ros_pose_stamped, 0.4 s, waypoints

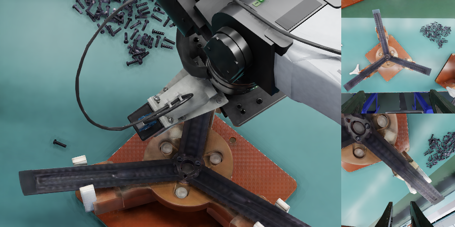R 303 -35 165, 41 2 -91, 69 65 32, 26. L 272 351 316, 48 -2 -88, 0 -100 2, 92. Camera -95 -25 836, 45 6 -89, 16 -99 1
right_pose: {position: {x: 0.3034, y: -0.0345, z: 0.1648}, orientation: {x: 0.405, y: 0.890, z: 0.094, w: 0.186}}
right_gripper: {position: 0.0258}
left_pose: {position: {x: 0.2721, y: 0.3505, z: 0.3157}, orientation: {x: 0.969, y: 0.005, z: 0.247, w: 0.011}}
left_gripper: {position: 0.0922}

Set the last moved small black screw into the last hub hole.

right_pose: {position: {x: 0.3478, y: -0.0670, z: 0.1571}, orientation: {x: 0.696, y: 0.662, z: 0.274, w: 0.046}}
right_gripper: {position: 0.0259}
left_pose: {position: {x: 0.2723, y: 0.3505, z: 0.3158}, orientation: {x: 0.969, y: 0.005, z: 0.248, w: 0.011}}
